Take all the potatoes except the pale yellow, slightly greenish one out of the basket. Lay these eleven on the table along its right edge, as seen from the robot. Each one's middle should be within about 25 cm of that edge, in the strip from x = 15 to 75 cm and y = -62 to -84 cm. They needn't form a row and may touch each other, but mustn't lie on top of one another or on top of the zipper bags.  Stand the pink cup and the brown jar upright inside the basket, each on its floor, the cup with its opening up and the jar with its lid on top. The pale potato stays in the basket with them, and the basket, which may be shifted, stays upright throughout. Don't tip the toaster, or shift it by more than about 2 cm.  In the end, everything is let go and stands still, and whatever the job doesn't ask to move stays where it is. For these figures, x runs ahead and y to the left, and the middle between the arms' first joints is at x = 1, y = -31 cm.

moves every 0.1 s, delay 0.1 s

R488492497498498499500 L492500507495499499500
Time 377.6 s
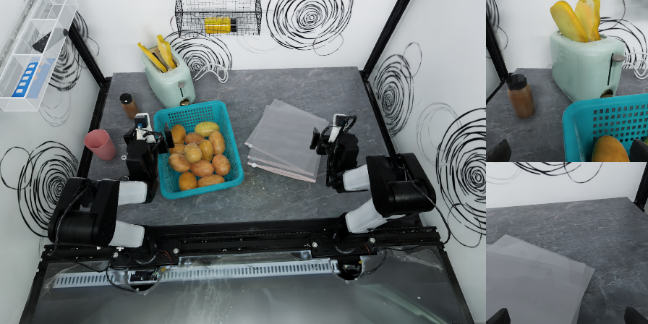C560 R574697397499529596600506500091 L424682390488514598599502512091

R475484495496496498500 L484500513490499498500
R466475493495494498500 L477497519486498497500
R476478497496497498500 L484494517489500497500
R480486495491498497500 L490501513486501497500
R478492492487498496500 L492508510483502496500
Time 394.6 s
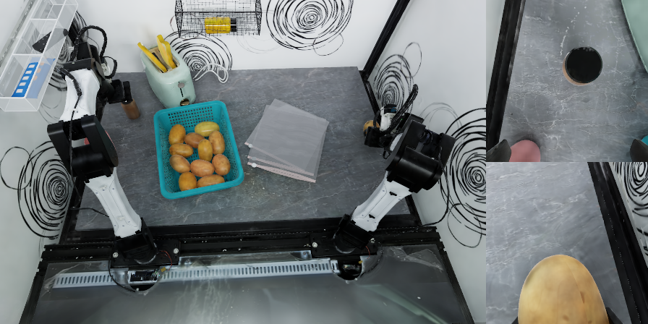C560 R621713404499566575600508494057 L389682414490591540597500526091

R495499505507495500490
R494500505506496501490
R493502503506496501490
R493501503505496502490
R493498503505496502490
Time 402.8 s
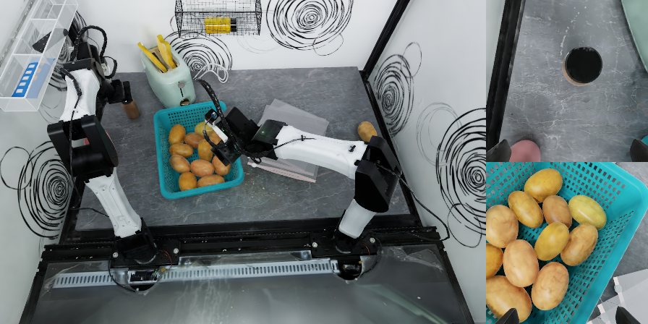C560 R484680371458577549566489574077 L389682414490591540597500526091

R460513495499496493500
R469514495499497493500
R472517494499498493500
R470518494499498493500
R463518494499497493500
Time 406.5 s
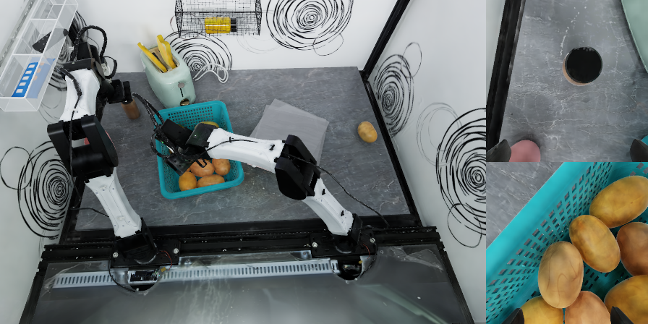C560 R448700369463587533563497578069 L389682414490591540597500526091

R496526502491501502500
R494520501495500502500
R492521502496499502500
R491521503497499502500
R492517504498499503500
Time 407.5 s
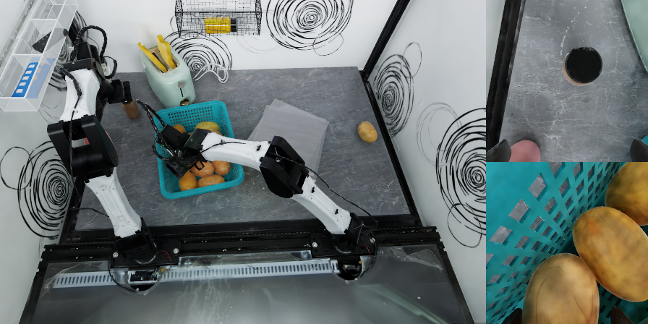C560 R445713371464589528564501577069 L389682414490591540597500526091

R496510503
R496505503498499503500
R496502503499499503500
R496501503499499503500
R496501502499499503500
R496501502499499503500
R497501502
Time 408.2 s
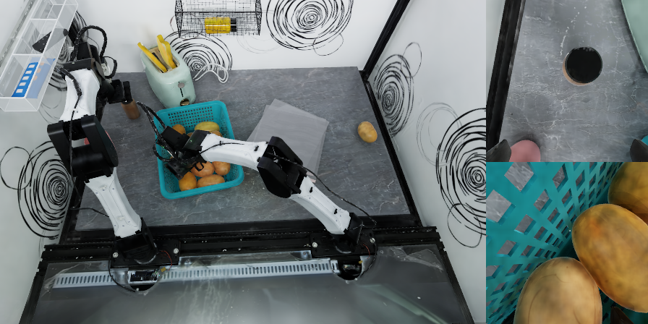C560 R445715371464589528565502576069 L389682414490591540597500526091

R497502501
R498502499
R499503498
R499503498
R500503498
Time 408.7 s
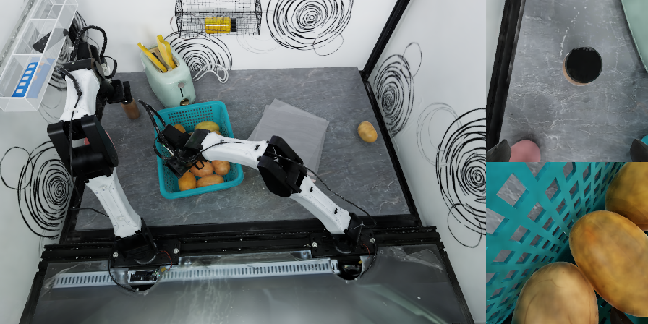C560 R444715372462588528565504576069 L389682414490591540597500526091

R501502498
R501502499
R501501499
R502501499
R502501499
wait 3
R501500499500500499460
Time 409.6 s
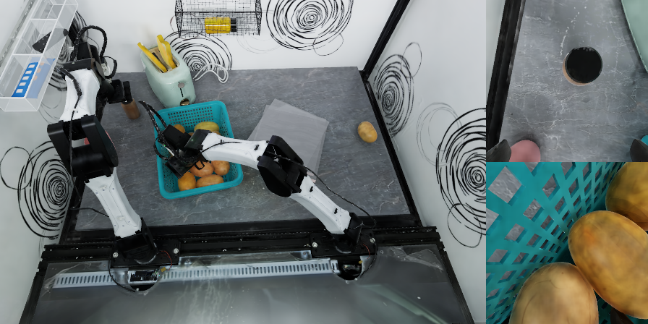C560 R444715372462588527564504576069 L389682414490591540597500526091

R501499500500500499460
R503500501500501498465
R503500502500501498467
R503500501500501498467
R502499501501501499467
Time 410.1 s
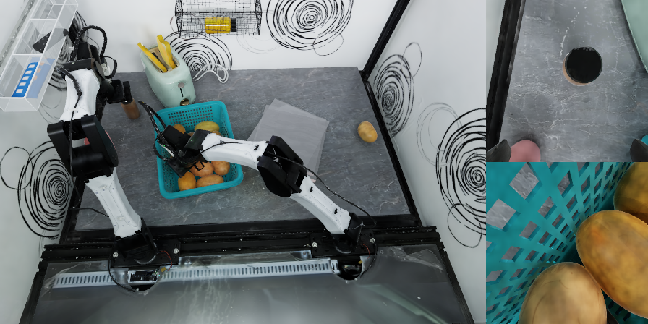C560 R444715371462589526564505577051 L389682414490591540597500526091

R502499501
R502500502
R502499502
R502499501
R506476497
R510452494
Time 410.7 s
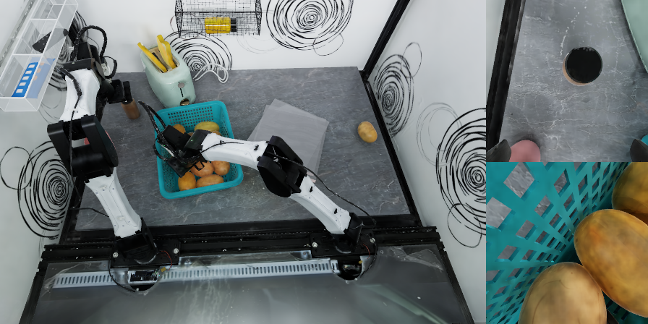C560 R444715371462589526564504577051 L389682414490591540597500526091

R514430491
R511431494
R509416494502501504490
R511410492502502505490
R510429492501502504490
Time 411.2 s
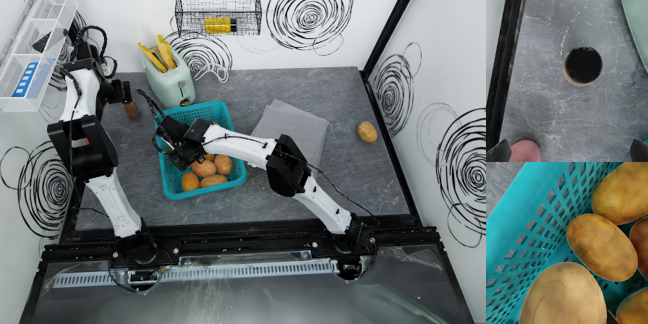C560 R448699370466590527565502576051 L389682414490591540597500526091

R516427489500504504490
R526428487499506503490
R533422487499508503490
R541430488500509504490
R545440490500509504490
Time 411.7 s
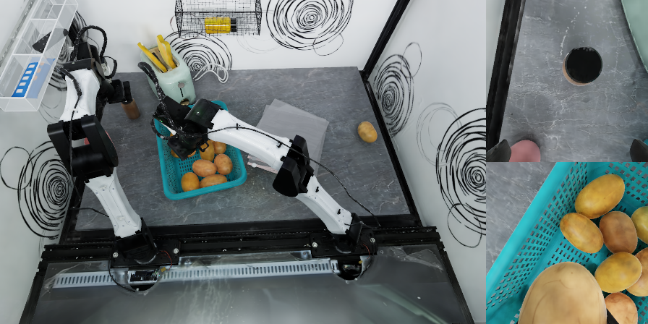C560 R456678368468590528569502572051 L389682414490591540597500526091

R550458493500508504490
R548471499501509505490
R546481503501509505490
R526481505503507507490
R522480505504506509490
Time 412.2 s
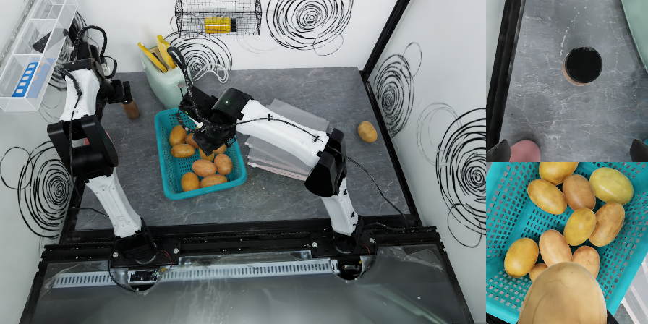C560 R478672366476593528576500564051 L389682414490591540597500526091

R526482505504507509490
R536485503503508508490
R528481505504507509490
R527480506504507510490
R528484505504507509490
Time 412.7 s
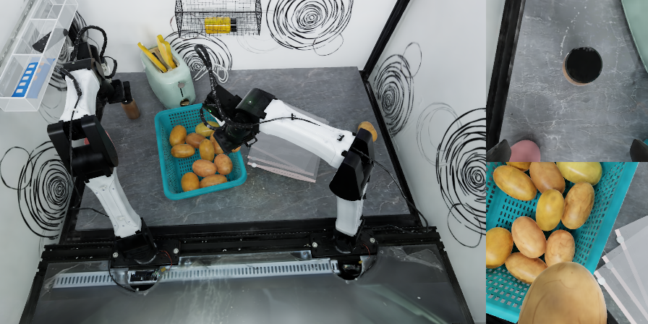C560 R491672367477592531582501558051 L389682414490591540597500526091

R536489504503508508490
R527488504503507508490
R526487504504507508490
R527489504504507508490
R536493503503508507490
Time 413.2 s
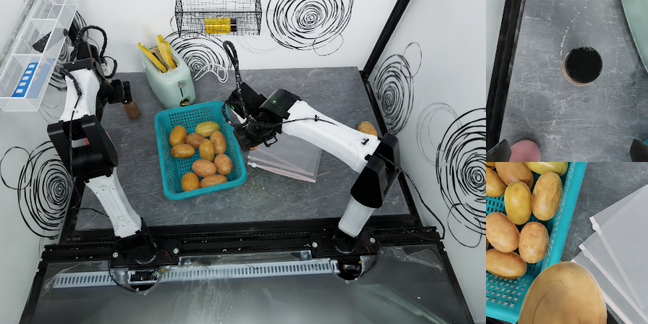C560 R505673369480592533587501550051 L389682414490591540597500526091

R529490504503507507490
R527490503504506507490
R528492503504506507490
R535496502503507506490
R527493503503505506490
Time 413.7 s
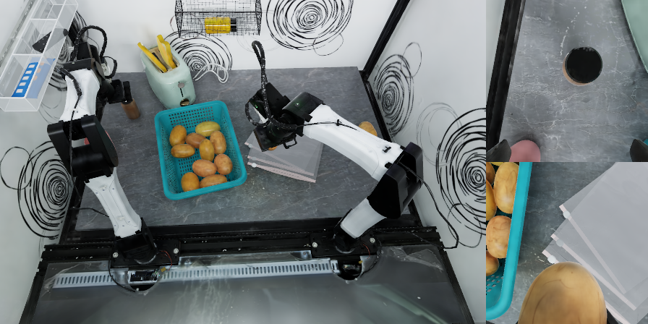C560 R522675371485592536593500538051 L389682414490591540597500526091

R525492502503504507490
R527494502503504507490
R534497501503505506490
R526495501503504506490
R524495501504503506490
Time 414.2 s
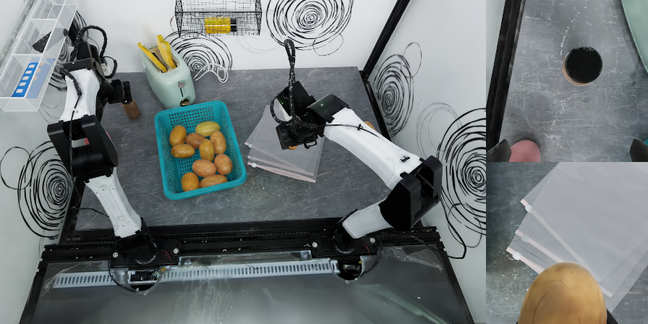C560 R538676372489592537596501526051 L389682414490591540597500526091

R526497502503503506490
R533499502503505506490
R525496502504503505490
R523496502504502505490
R525497503504502505490
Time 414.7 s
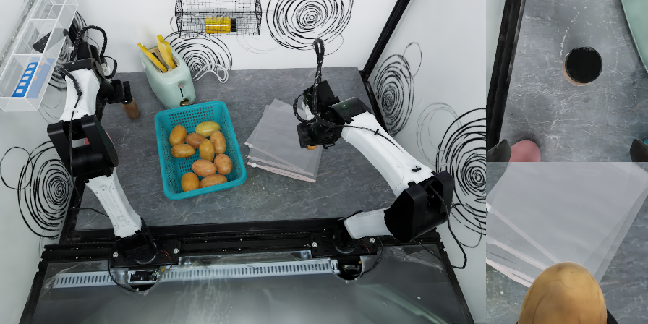C560 R551678373493592538599501517051 L389682414490591540597500526091

R533499504504504505490
R525498503504502505490
R523497503505501505490
R525498504505501504490
R531500505505503504490
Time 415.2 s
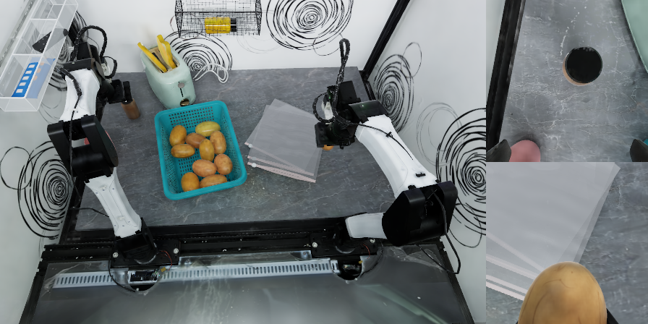C560 R566680374496593536600502506051 L389682414490591540597500526091

R523498505506501504490
R522499505506500504490
R525500506506500503490
R532502506506502503490
R524501507506501503490
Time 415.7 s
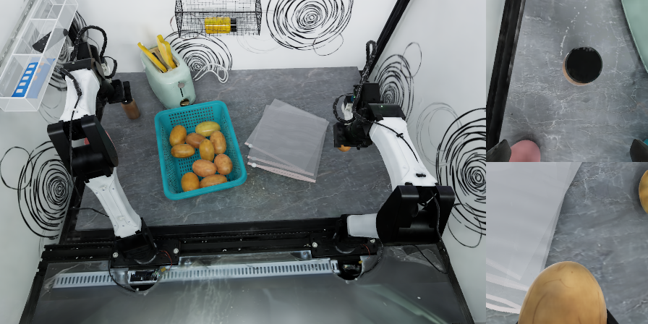C560 R582683375500593536600501496051 L389682414490591540597500526091

R522503507506500503490
R525507508505500503490
R531510508505501503490
R524508508505500503490
R523508509506499502490
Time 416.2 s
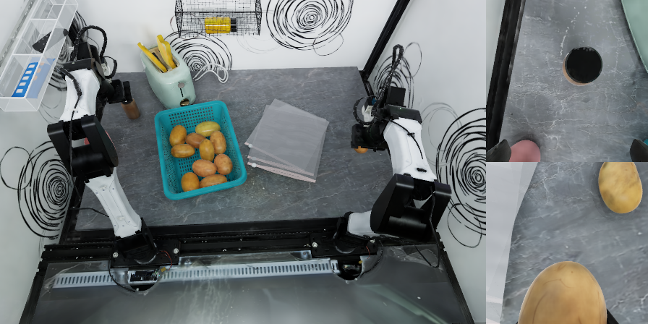C560 R596687375503593536599501487051 L389682414490591540597500526091

R525509510506499502490
R532512510506500502490
R525510509505500502490
R523512510506499502490
R524514510507499501490
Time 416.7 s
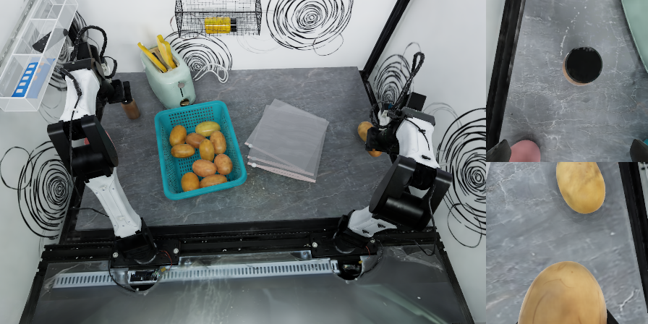C560 R609692376505594535598501482051 L389682414490591540597500526091

R529519510507500502490
R523515509506499501490
R518518511507499501490
R514520512507498500490
R511519511507498501490
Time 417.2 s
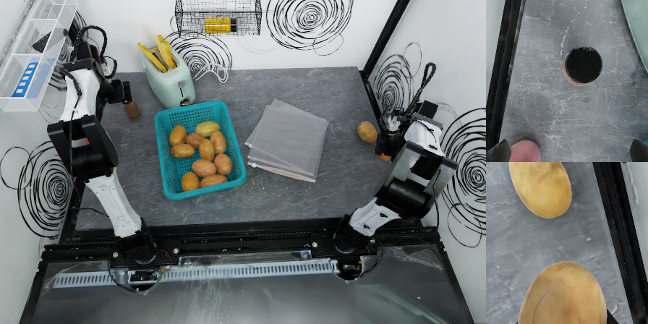C560 R619701376506594534598501478051 L389682414490591540597500526091

R507519511507498501490
R503515512508497500490
R499514512508497501490
R499513511507497501490
R499510511507498501490
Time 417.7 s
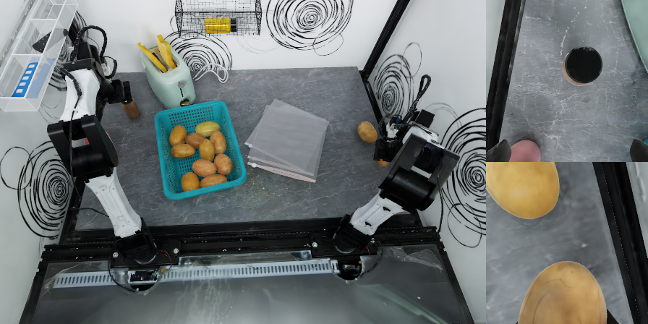C560 R621710376506594534597502478051 L389682414490591540597500526091

R499507510507498501490
R498506509507498501490
R498506509507498501490
R497506508506498502490
R497505508506498502490
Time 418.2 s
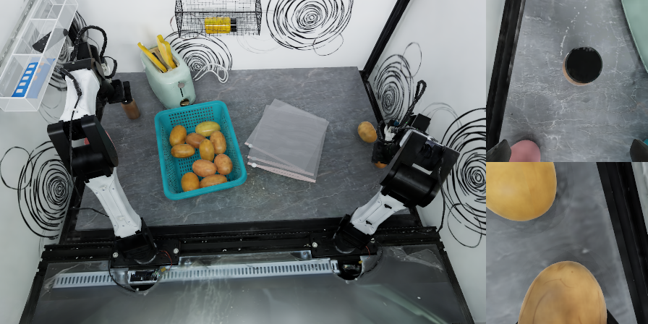C560 R622714377507594535597501478051 L389682414490591540597500526091

R497502508506498502490
R497500508506498502490
R497499507506498502490
R496498507506498502490
R496498506505498502490
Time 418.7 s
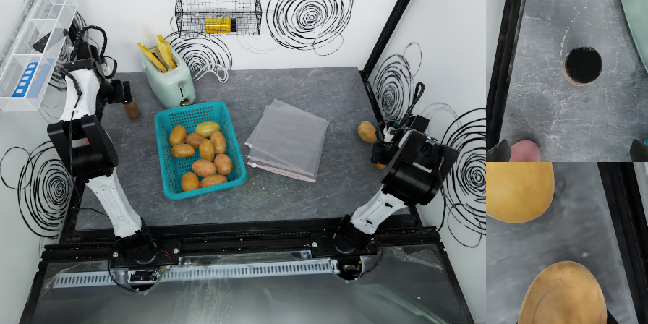C560 R622715377507593535597501478051 L389682414490591540597500526091

R495498506505498502490
R496498506505498502490
R498498504504498501490
R499497503
R500497502
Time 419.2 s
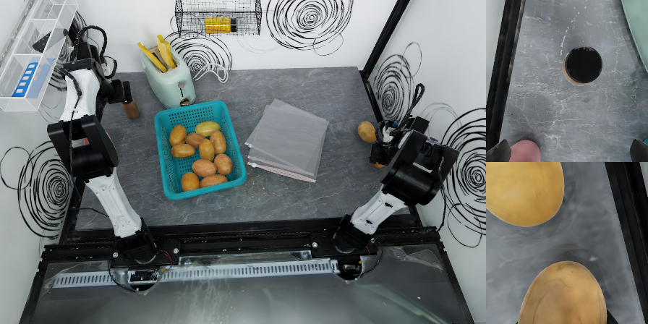C560 R621715378504592539598504480051 L389682414490591540597500526091

R500497501
R500498500
R500498500
R500498500
R500498500
R501498500
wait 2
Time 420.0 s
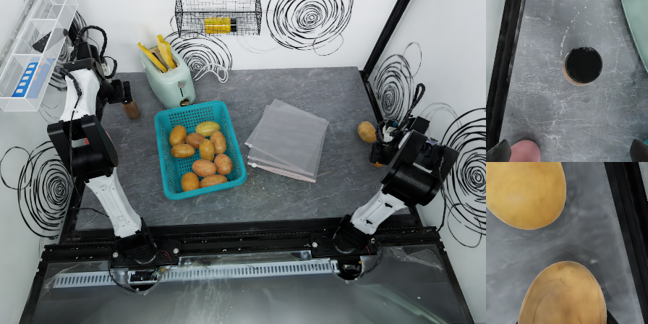C560 R621715379504592540598504480051 L389682414490591540597500526091

hold
hold
R500500500499501500522
R500500500499501500522
R500499499499501500519
R501500499
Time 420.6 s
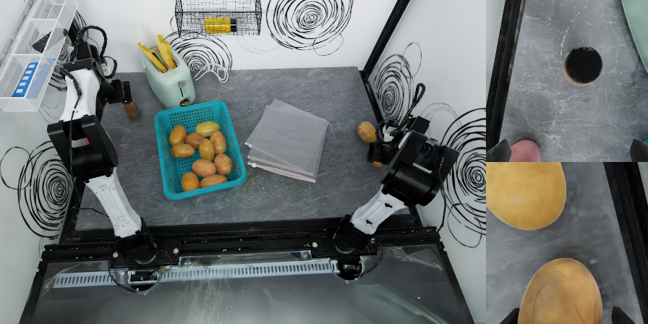C560 R621715379504592540598504480071 L389682414490591540597500526091

hold
hold
R500477494
R499454490
R492435489501497499500
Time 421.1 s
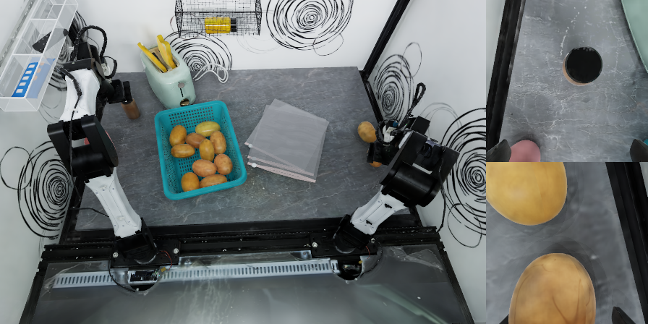C560 R620710377504592539598504480072 L389682414490591540597500526091

R484430488501494499500
R466445486499490502500
R451460486497487504500
R443476491496485505500
R444484495497485505500
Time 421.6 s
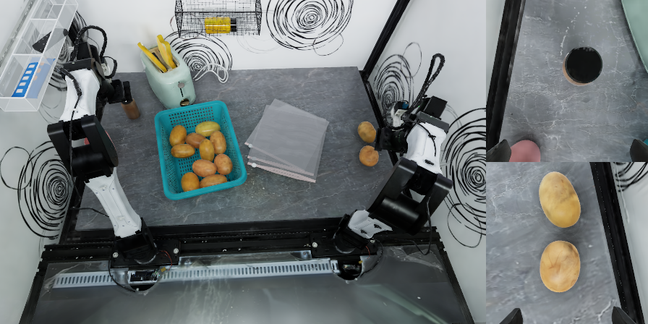C560 R609685375503590544600501492072 L389682414490591540597500526091

R450487498499487504500
R466492499499492503500
R466493501501492502500
R463494503501491502500
R456494504501489502500
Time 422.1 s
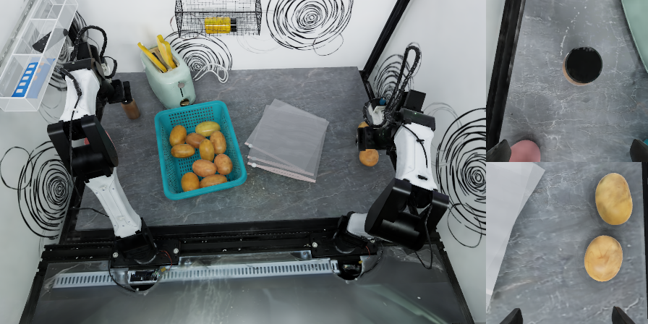C560 R594681374496590544600502506072 L389682414490591540597500526091

R468497502500493501500
R469500501500493501500
R466501502500492501500
R458501502500489500500
R469503501500492500500
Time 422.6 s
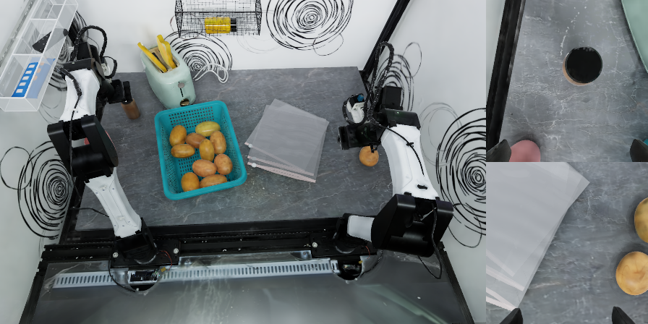C560 R578678375488589545598502522072 L389682414490591540597500526091

R471505502500492500500
R468505503501491500500
R459505505501488500500
R469504506502491500500
R470504507502492500500
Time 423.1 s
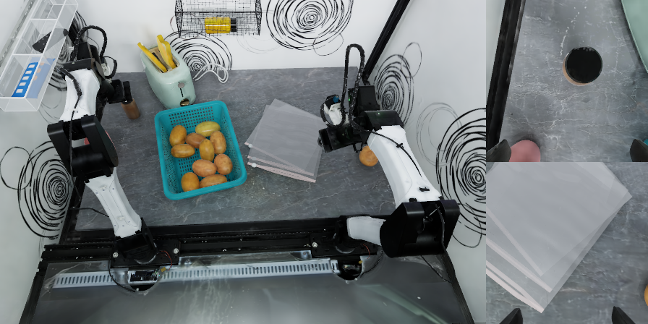C560 R563678374481588543593502538072 L389682414490591540597500526091

R467504509502491500500
R458505509502488500500
R468505509502491500500
R468502511503491500500
R465500513504490500500
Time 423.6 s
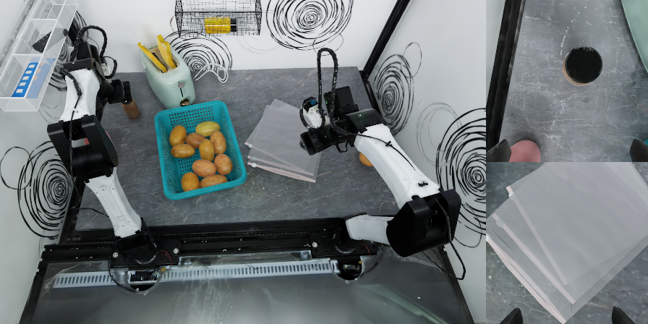C560 R551679374475588541587501550072 L389682414490591540597500526091

R456500514504487500500
R466498514504490500500
R465497514505490501500
R462497514505489500500
R453498514505486500500
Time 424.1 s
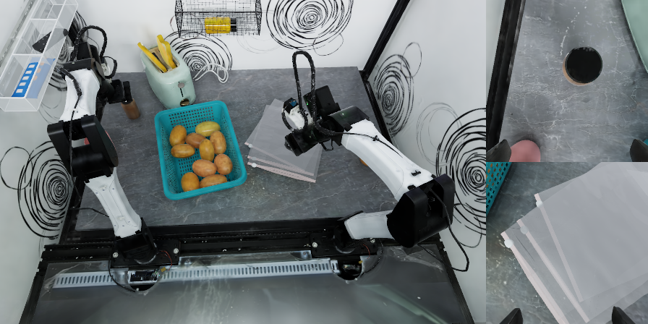C560 R537680374470587538577499564072 L389682414490591540597500526091

R463498513504490500500
R464499513505490501500
R462499513505488500500
R452499513505485500500
R462500512504488500500
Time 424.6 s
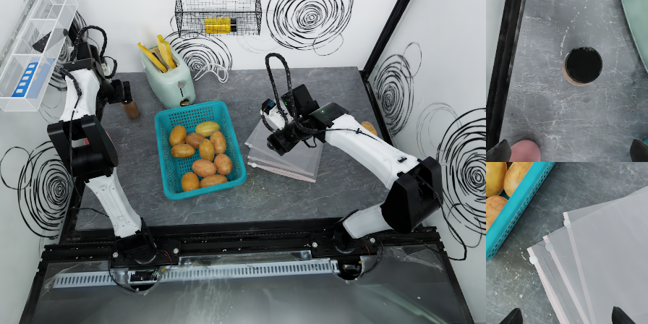C560 R522680375464587535566498575072 L389682414490591540597500526091

R462501511505488501500
R460502510505488501500
R450502510505485500500
R459502510504488500500
R460503510504489501500
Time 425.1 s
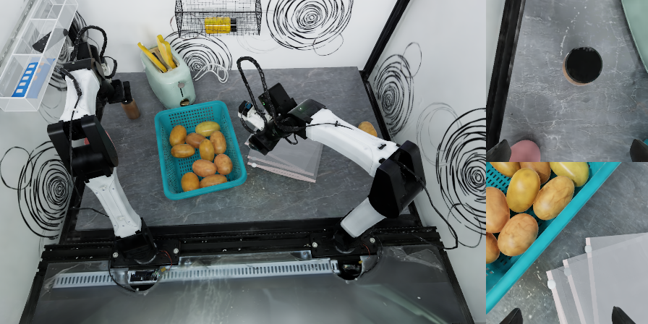C560 R507680376459586531553495584072 L389682414490591540597500526091

R459504509504488501500
R451505509504486501500
R459505507504488501500
R459506506503489501500
R457507505503488501500
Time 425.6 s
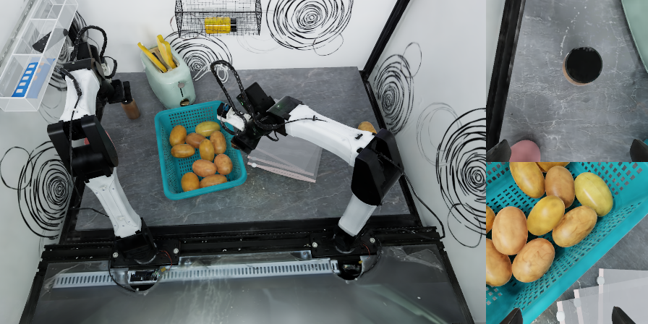C560 R494681377456585529543492590072 L389682414490591540597500526091

R448508506503487501500
R460509504502489501500
R460510503501490501500
R458510503501490501500
R451510503502489501500
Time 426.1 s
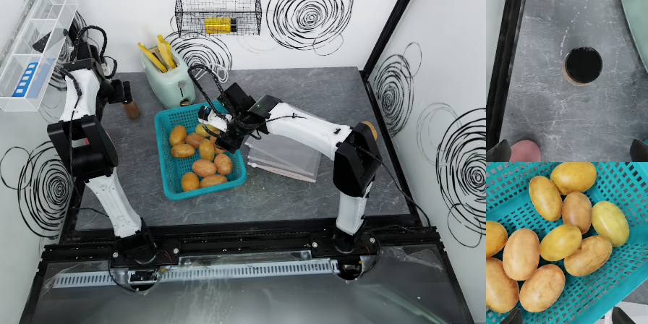C560 R479682379452584526532489594072 L389682414490591540597500526091

R460513499500489500500
R468515498499491499500
R473514500499493499500
R473513500499494499500
R475514497499494499500
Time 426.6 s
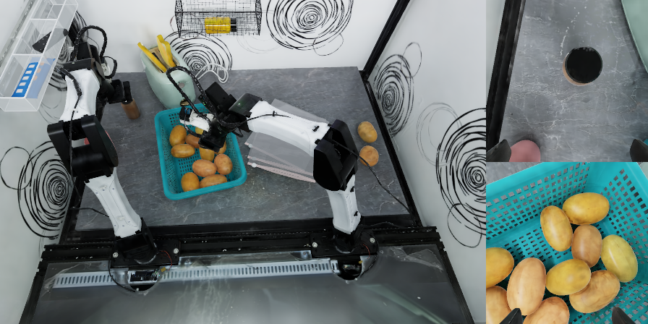C560 R467683379449583524524487596072 L389682414490591540597500526091

R479515497499494498500
R483514498499495498500
R484514499499496499500
R485514498499496499500
R485515498498496499500
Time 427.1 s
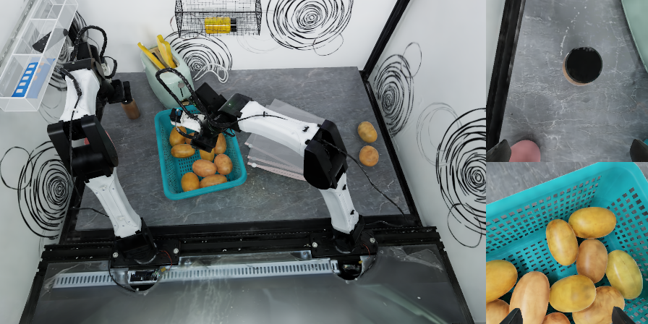C560 R462683379449583523521487597072 L389682414490591540597500526091

R484514499498496499500
R487514499498496499500
R490514497498496499500
R492514496498497499500
R492514496498497499500
